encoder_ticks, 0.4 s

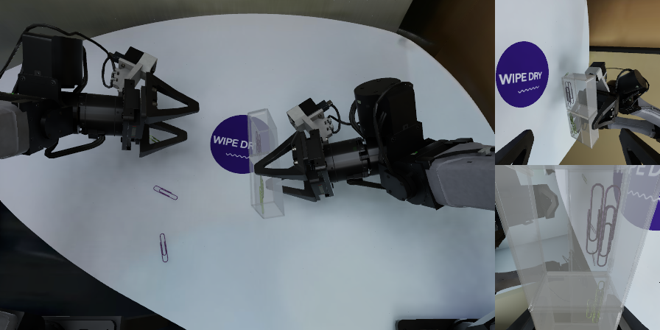R joints 26 98 38 18 -61 57, 239 -20 101, -8 95 -32, -10 -32 -94, 59. L joints -9 98 48 -2 66 -39, 317 109 128, 10 -94 -33, 2 -33 94, 87. Camera 60 13 599, 37 0 -93, 0 -100 0
2350,3169,2476,2255,1352,2697,59,1948,3160,2594,2021,2804,1602,87

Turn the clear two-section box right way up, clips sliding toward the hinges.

2344,3275,2460,2709,1310,2932,55,1916,3271,2522,2559,2904,1261,86
